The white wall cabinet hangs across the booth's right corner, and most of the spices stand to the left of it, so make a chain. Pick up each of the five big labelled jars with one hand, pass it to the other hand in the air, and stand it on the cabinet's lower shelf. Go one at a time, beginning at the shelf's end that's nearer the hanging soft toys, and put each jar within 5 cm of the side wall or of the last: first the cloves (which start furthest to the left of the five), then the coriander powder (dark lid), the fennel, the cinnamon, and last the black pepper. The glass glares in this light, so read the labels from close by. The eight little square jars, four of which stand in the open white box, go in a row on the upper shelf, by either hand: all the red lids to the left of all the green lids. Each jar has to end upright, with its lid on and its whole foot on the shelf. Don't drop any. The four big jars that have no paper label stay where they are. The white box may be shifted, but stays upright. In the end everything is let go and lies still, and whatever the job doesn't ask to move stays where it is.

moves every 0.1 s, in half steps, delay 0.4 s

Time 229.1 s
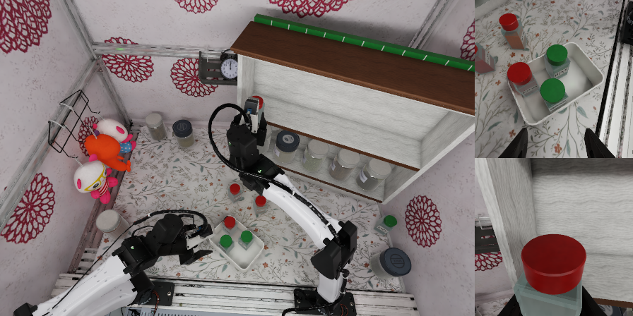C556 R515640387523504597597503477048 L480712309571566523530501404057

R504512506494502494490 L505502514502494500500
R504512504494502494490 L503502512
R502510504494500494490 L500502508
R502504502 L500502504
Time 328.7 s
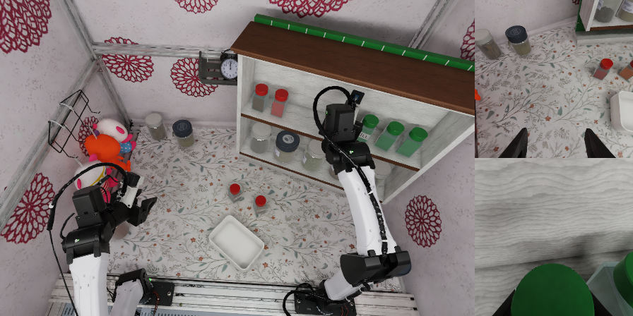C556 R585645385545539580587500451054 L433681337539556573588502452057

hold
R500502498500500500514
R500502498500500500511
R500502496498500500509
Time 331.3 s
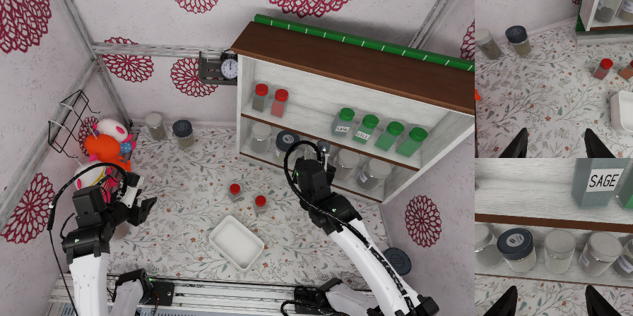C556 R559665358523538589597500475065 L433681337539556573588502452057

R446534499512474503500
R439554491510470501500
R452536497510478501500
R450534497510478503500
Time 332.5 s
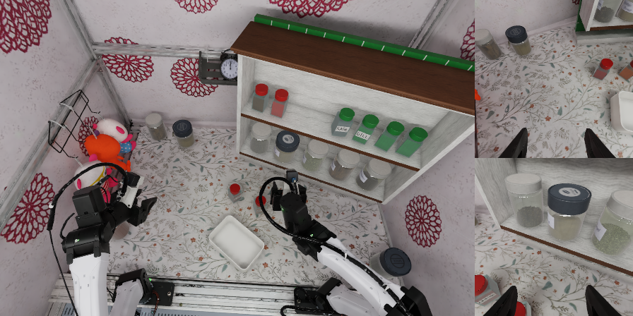C556 R541693355495535594600500506065 L433681337539556573588502452057

R454534497512480505500
R454546493510480505500
R457546490508482504500
R464528494510484505500
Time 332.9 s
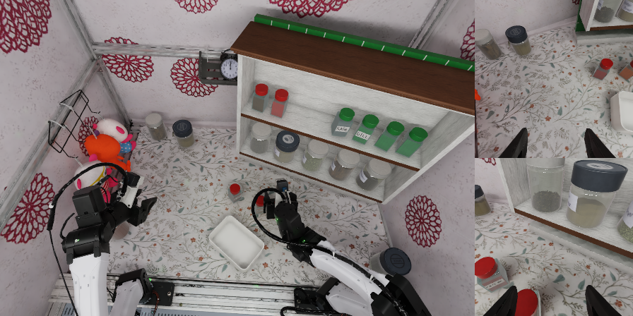C556 R534704353485534593599499517065 L433681337539556573588502452057

R470516498510488507500
R478514499508490506500
R482514497508492504500
R484514497506492504500
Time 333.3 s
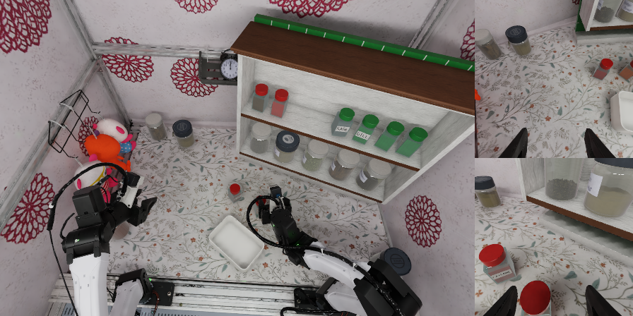C556 R530713352479534592597499523065 L433681337539556573588502452057

R484516495506492502500
R486514495504494502500
R486516495504494502500
R488514495504494502500
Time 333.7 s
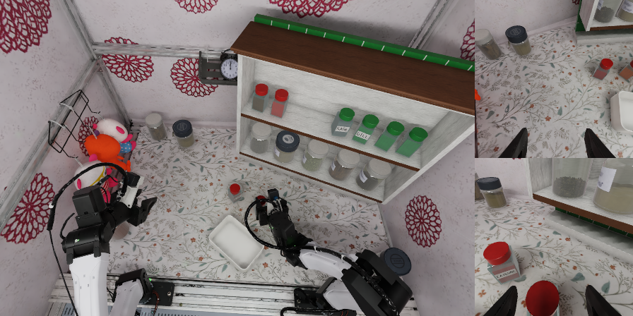C556 R529716353476531592597500525065 L433681337539556573588502452057

R490510493502494500500
R492506492
R492502492
R492502492
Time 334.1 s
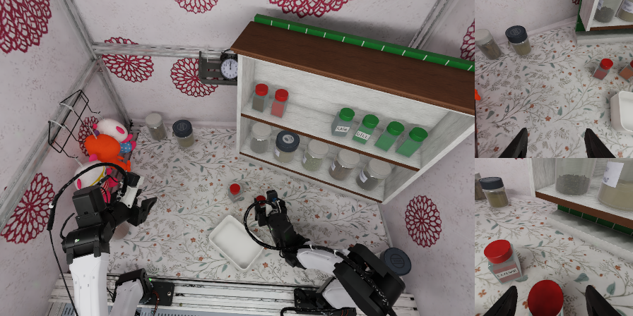C556 R527718353474530592596501527065 L433681337539556573588502452057

R494502492
R496504494
R498504496
R498502498
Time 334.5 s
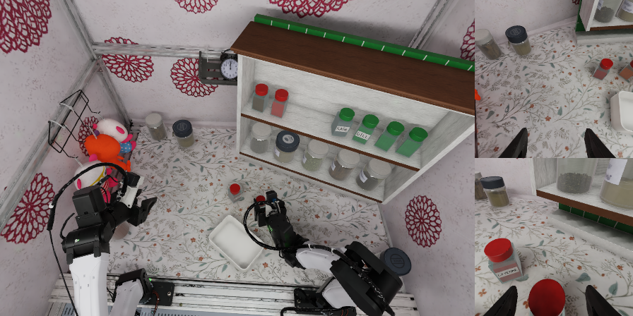C556 R527718353474529592596501527065 L433681337539556573588502452057

hold
hold
hold
hold
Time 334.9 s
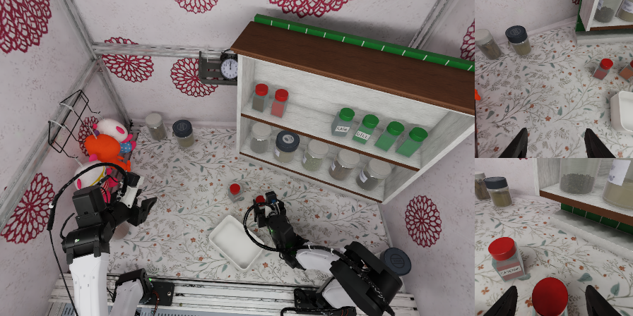C556 R526718352472529592596500529064 L433681337539556573588502452057

R506522508500502500510
R511540513500504500510
R509556516500504500506
R505544516504504504500
R501524518508504508500
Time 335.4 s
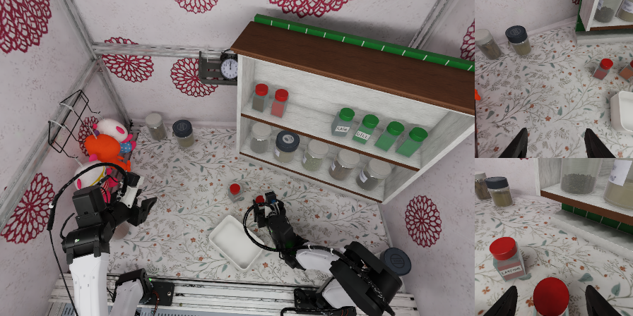C556 R526719352472529592596500529068 L433681337539556573588502452057

R499508518511502509500
R501502518511502509500
R503494514508502508500
R503496512506502506500
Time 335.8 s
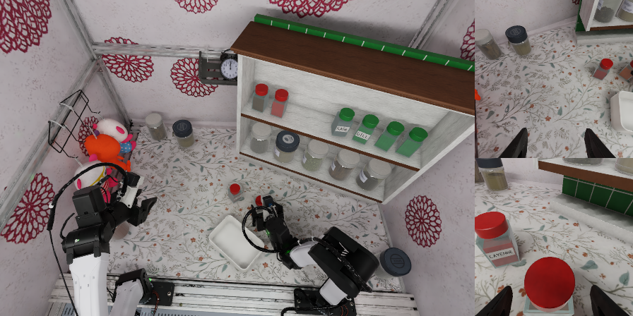C556 R526732353473534590596498529074 L433681337539556573588502452057

R501498510504502506500
R501508510
R499512510
R497510510
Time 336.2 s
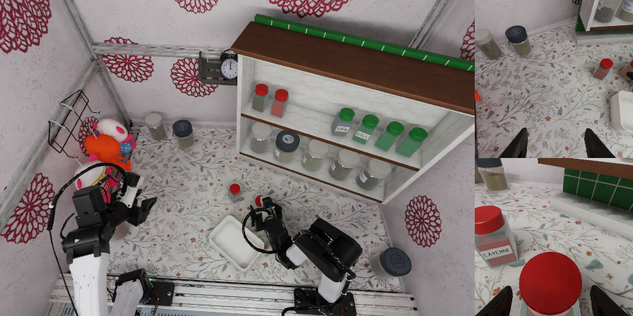C556 R526733354472530591596500529074 L433681337539556573588502452057

R497502512504500504500
R497494512504500506500
R497486512506500506500
R497486512504502504500
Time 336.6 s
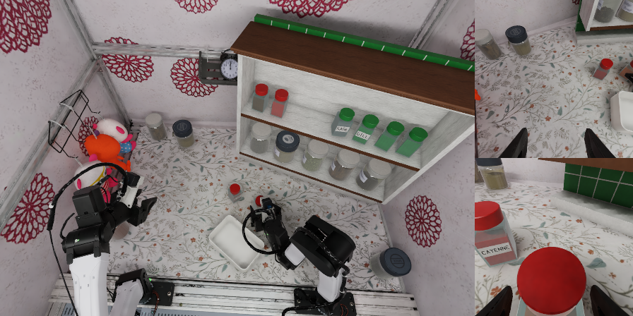C556 R526737354472531591596499529074 L433681337539556573588502452057

R501490512
R501492510
R502494508
R502498506
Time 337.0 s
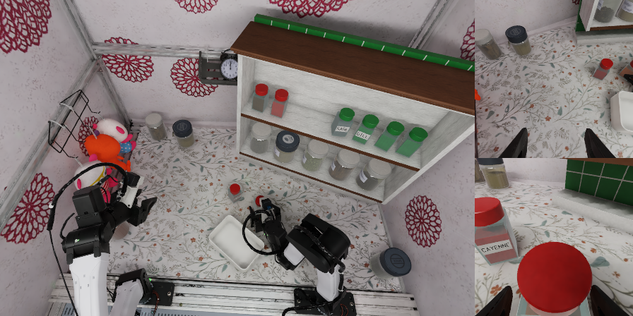C556 R525737354471530591595500530074 L433681337539556573588502452057

R502498504
hold
hold
R504502500
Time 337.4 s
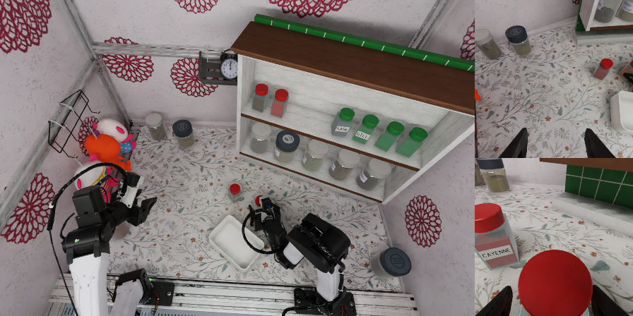C556 R525736355471529591596501530074 L433681337539556573588502452057

hold
hold
hold
hold
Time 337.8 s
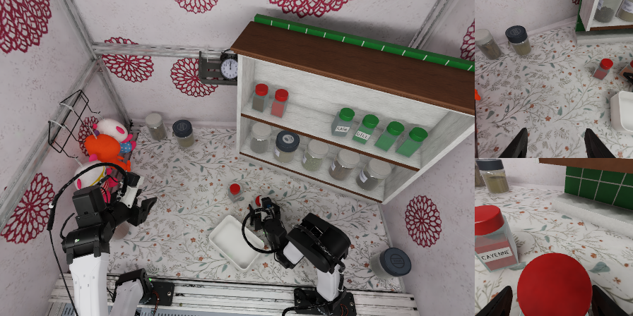C556 R525736356472529591596501529074 L433681337539556573588502452057

hold
hold
R500498500502500502460
R500498500502500502460
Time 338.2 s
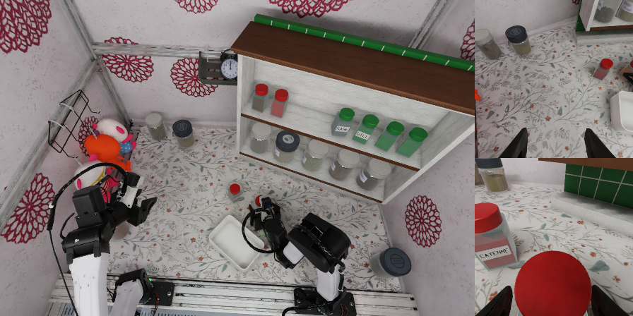C556 R525736356472529591596500529074 L433681337539556573588502452057

R500498500502500502473
R500498500502500502487
R500498500502500502487
R500498500502500502487
hold
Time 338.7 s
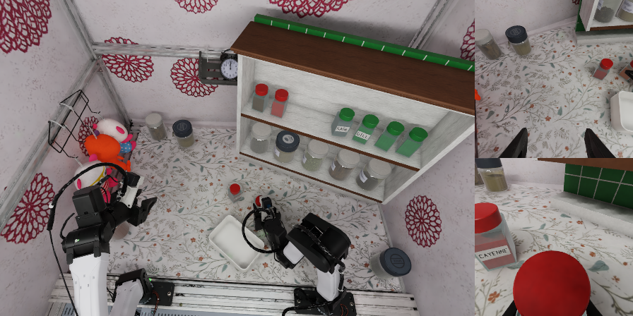C556 R525736356472529591596500529042 L433681337539556573588502452057

hold
R502482498500500500490
R502464498498500498490
R504430498498502498490
R504406500500504498490
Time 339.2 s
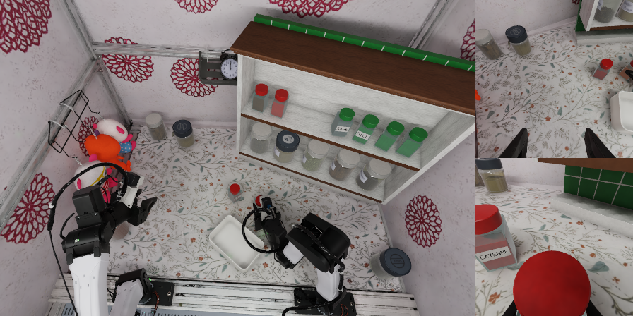C556 R525736356472529592596501529042 L433681337539556573588502452057

R506396498498508496490
R504396498494512492490
R508398496487518491490
R514396497485522491490
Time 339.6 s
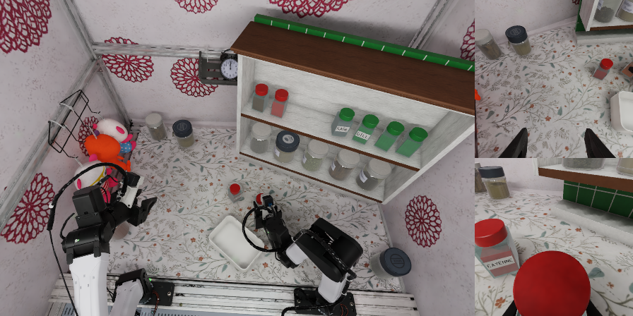C556 R525723356472524593596502528042 L433681337539556573588502452057

R520400495483524489490
R526402495483526489490
R530400494483530489490
R532394494485532491490
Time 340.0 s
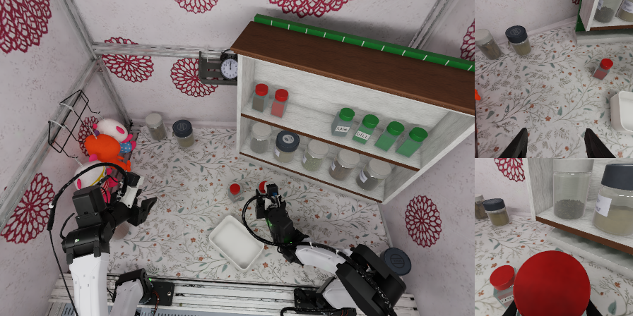C556 R526703357479521595598504521042 L433681337539556573588502452057

R534394496485534491490
R538396498485536489490
R548396505485538489490
R557402513485542489490
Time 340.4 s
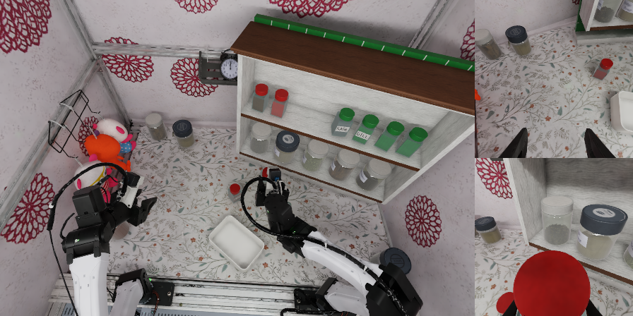C556 R528683359492524597600503508042 L433681337539556573588502452057

R563404518485540489490
R567402524487538489490
R570408534487534489490
R568414540487532491490
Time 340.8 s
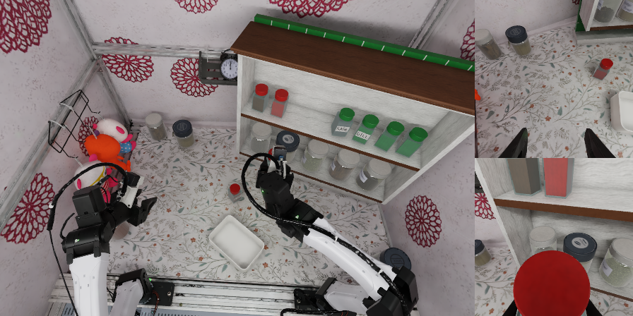C556 R530661363508525597600504491042 L433681337539556573588502452057

R554448531487522491490
R539482518487512491490
R526508503487506491490
R518504501490502493490
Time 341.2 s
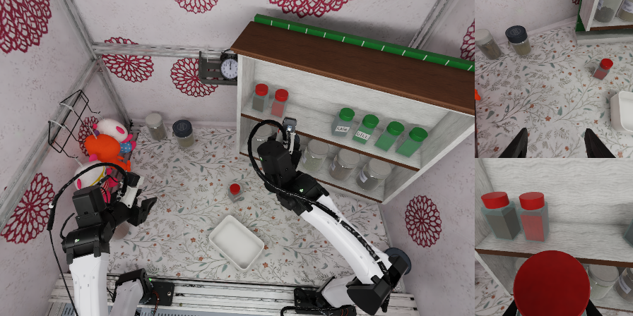C556 R539640373526525593596505472042 L433681337539556573588502452057

R512494503494500496490
R510488505
R508488506
R506490504496498496490
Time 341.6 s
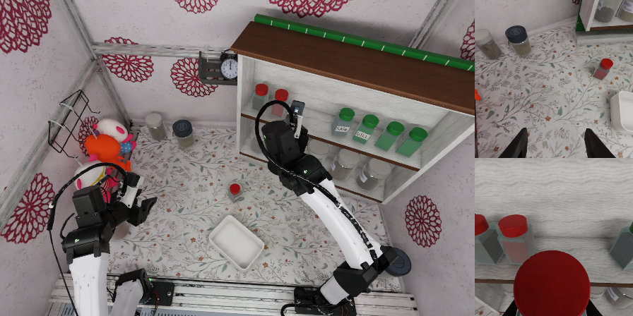C556 R543640376532527591594502467042 L433681337539556573588502452057

R504494500494496496490
R502496494494496496490
R502496492494496496490
R501496490494496496490
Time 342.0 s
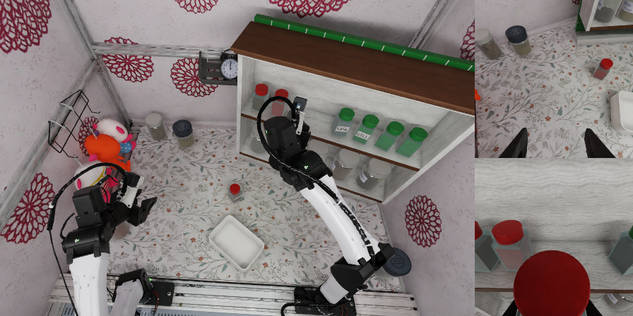C556 R544638378533527591594503466042 L433681337539556573588502452057

R502496492496496496490
R502498492496496496490
R502498492
R502496494
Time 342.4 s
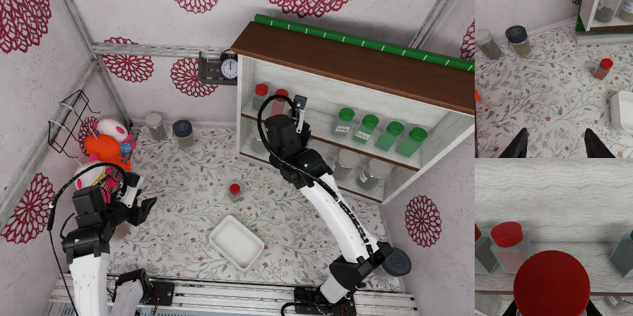C556 R544638379532527591594502466042 L433681337539556573588502452057

R502494494
R502492496
R502496496
R502496496
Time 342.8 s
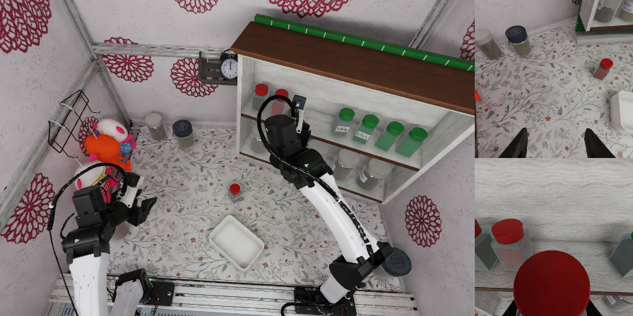C556 R544639378532529590594500467042 L433681337539556573588502452057

R502496498
R502496498
R502496498
R502496498
R502496498
R502496498
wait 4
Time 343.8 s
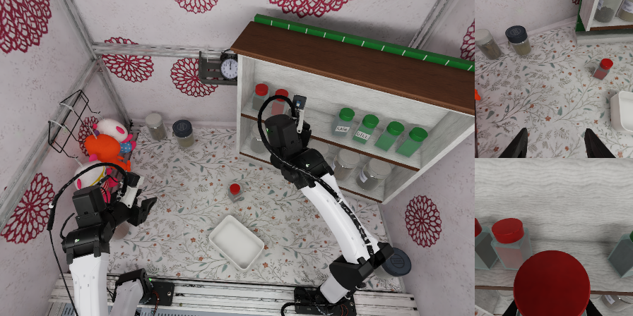C556 R545638378531529591595500467042 L433681337539556573588502452057

hold
R503520524498502500490
R509538546496502498490
R518532569500502500490
R519524583502500502490
R511514584504496502490
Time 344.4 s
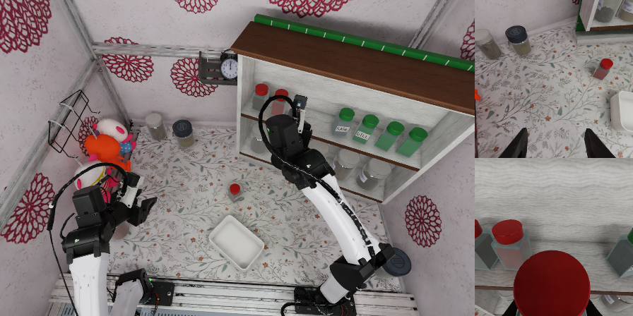C556 R545638378531528591594500467042 L433681337539556573588502452057

R500506564504494502490
R495502552506494502490
R494500544506494502490
R496506544504496502490
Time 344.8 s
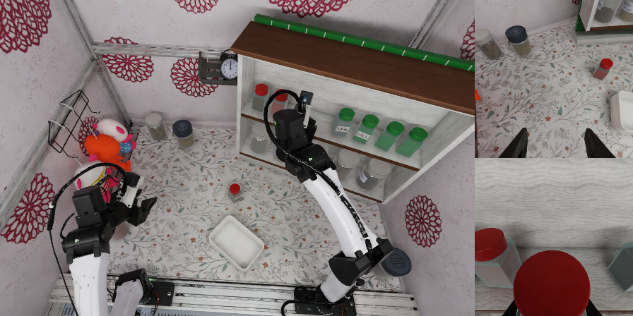C556 R551641387534529589593500464042 L433681337539556573588502452057

R496512542
R494512538
R492514531
R491514527500498500490
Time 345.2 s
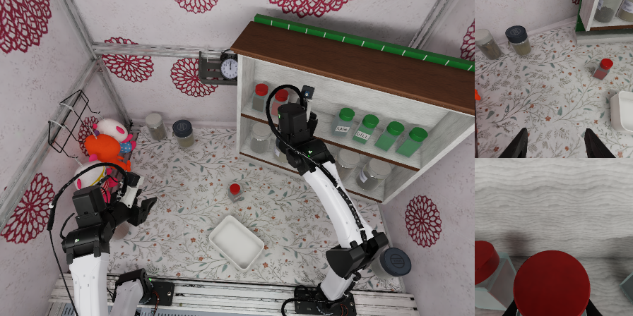C556 R553642393533527590594502465042 L433681337539556573588502452057

R493518522
R493526524496498498490
R493528522
R493528522
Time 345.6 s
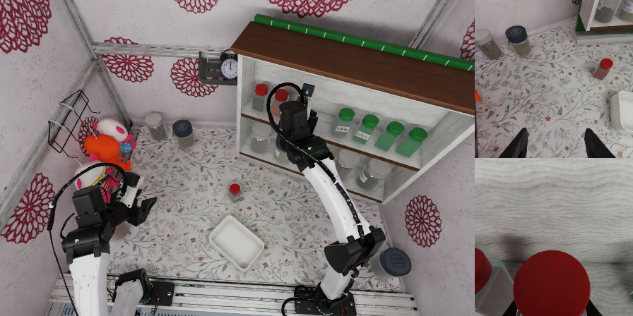C556 R553642395532527591594502466042 L433681337539556573588502452057

R491528521
R491528521
R491526521
R491526519
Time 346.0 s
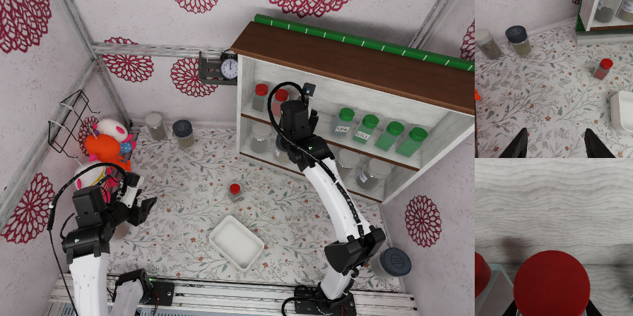C556 R554642395532527591594502466042 L433681337539556573588502452057

R493524516
R495512510
hold
hold
hold
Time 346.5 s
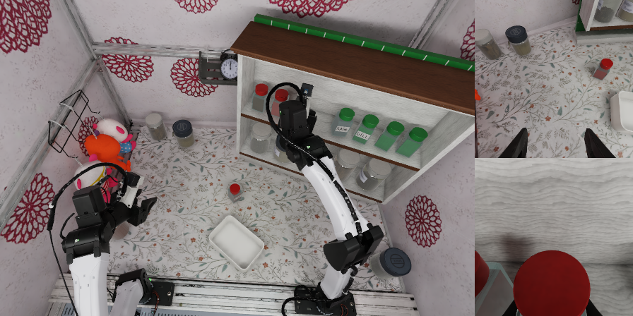C556 R553646398532529590594500467042 L433681337539556573588502452057

R500500500500500500514
R500498500500500500513
R500500500500500500511
R502502498
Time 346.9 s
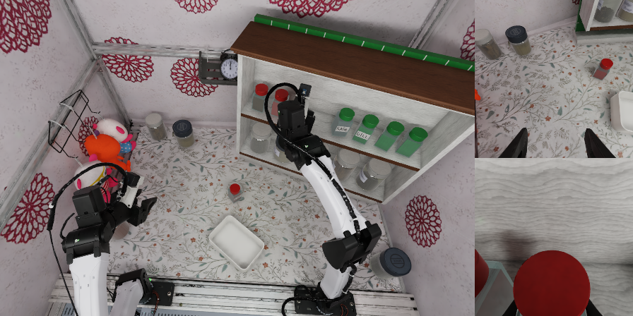C556 R552646398532529590594500467042 L433681337539556573588502452057

R502504498
R502504498
R492498472
R481492447500502498500
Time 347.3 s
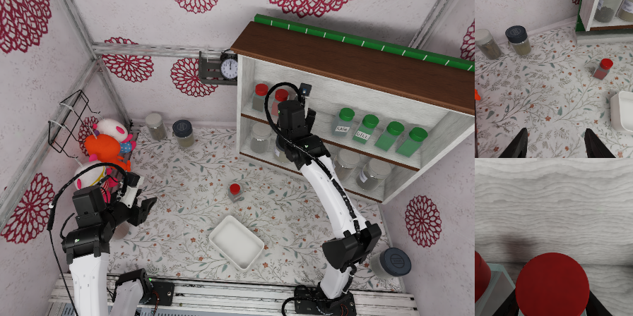C556 R552646398532528591594501467054 L433681337539556573588502452057

R475494419498502498500
R474490397
R489484416
R490490422504502502500
R482506425504498504500
R480514437
R467518442504488506500
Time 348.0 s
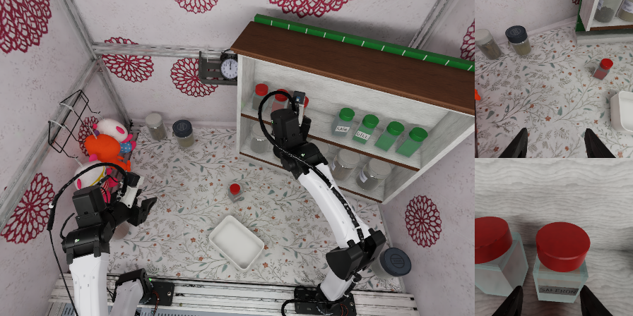C556 R546645387530528591595499469054 L433681337539556573588502452057

R463524450506482508500
R457542446502474508500
R462522460504478508500
R456524470506472508500
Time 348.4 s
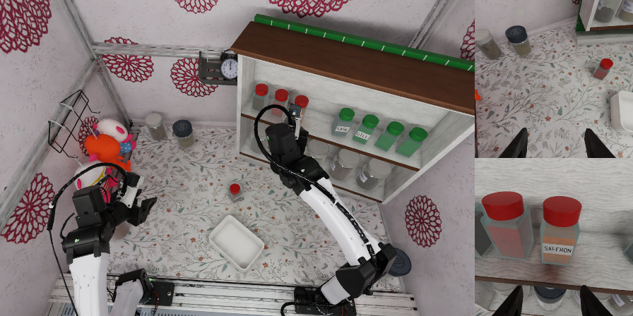C556 R543649379526529592596498473054 L433681337539556573588502452057

R451534477508468508500
R451544477506466506500
R441544479506462506500
R437540484508458506500
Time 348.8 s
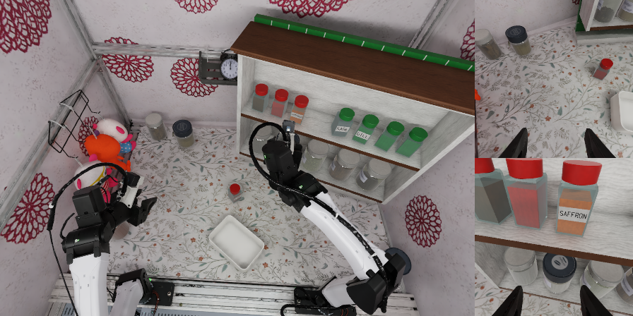C556 R538657373516530594599499483054 L433681337539556573588502452057

R443534483508462506500
R443536487508462506500
R443540489510462507500
R443546489508462508500
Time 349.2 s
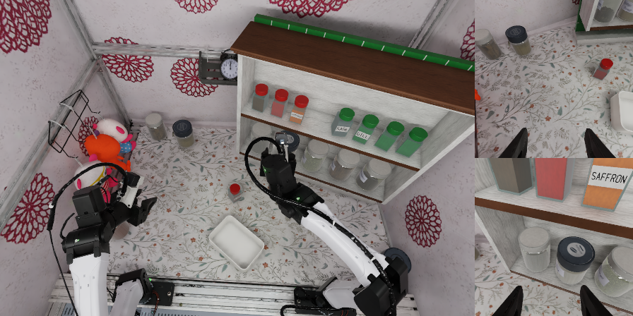C556 R532669370501532595600499499054 L433681337539556573588502452057

R445550489508462506500
R443546489508462508500
R441554491508462506500
R452540493506470506500
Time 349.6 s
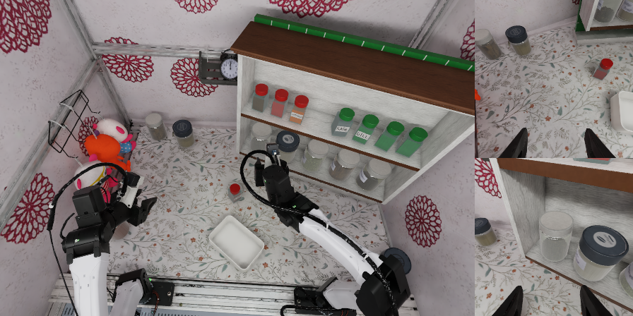C556 R525681369486533593599499516054 L433681337539556573588502452057

R452544493506470506500
R449544491508470506500
R445560489506466506500
R457546490504474504500
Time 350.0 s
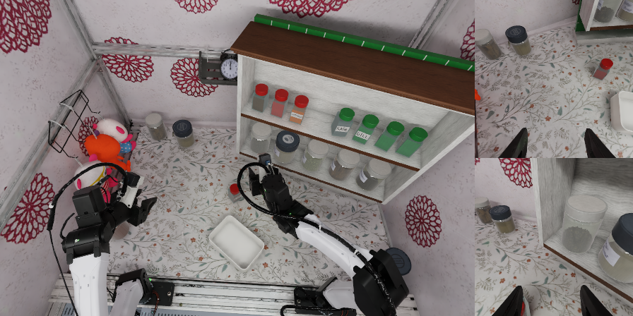C556 R518692368469533589594500533054 L433681337539556573588502452057

R457542488506474506500
R455536490508474508500
R455546488506472506500
R459548488504474504500
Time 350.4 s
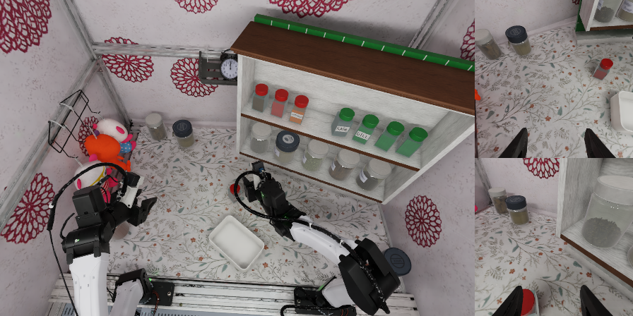C556 R512702367459534585590500544054 L433681337539556573588502452057

R467536488506480504500
R473522491508484506500
R477518491506488506500
R481516491504490504500
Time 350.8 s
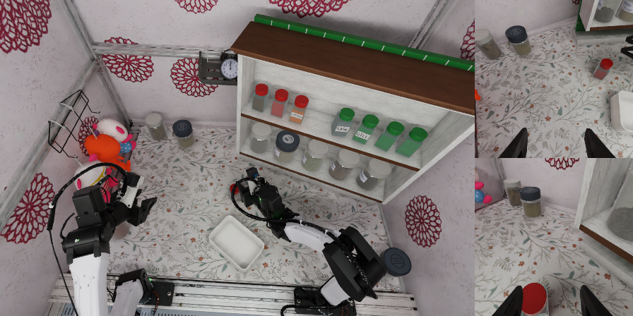C556 R507711366449533580585501553054 L433681337539556573588502452057

R483514489504490504500
R485516489502490504500
R485520489502492502500
R485520489500492502500
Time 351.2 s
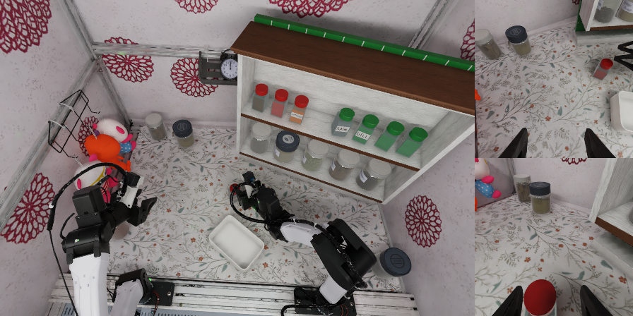C556 R505715367445530578582501558054 L433681337539556573588502452057

R487518489500492500500
R491512488500494500500
R491510488
R493508488
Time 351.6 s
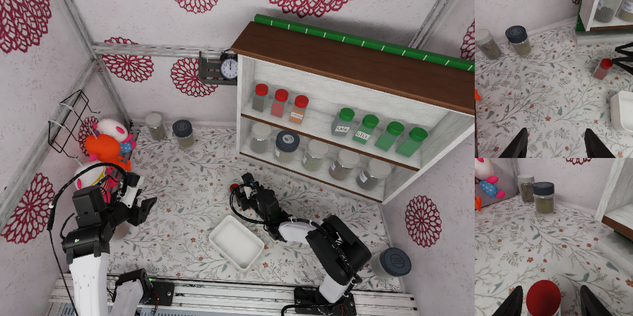C556 R503717367443529577580501559054 L433681337539556573588502452057

R495508488
R495510488
R495510488
R495508490
